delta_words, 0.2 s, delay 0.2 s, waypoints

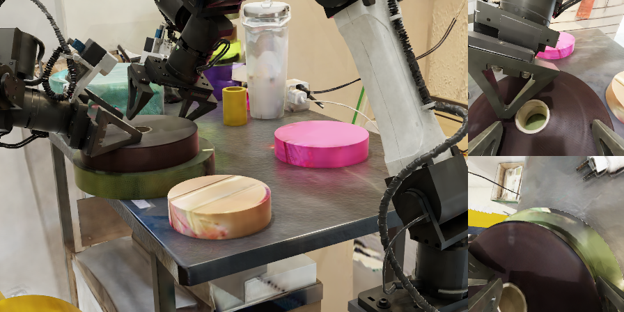R -132 266 1007, -51 84 19, 75 33 57, 94. L -173 257 928, 85 32 42, 42 8 -90, 94. Camera 350, -1 32 95, 100 3 0

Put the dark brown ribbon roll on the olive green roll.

R right 10 down 21 near 8 tipnear 4 ccw 1 tipright 2 L left 9 down 30 away 1 tipnear 5 ccw 1 tipleft 2
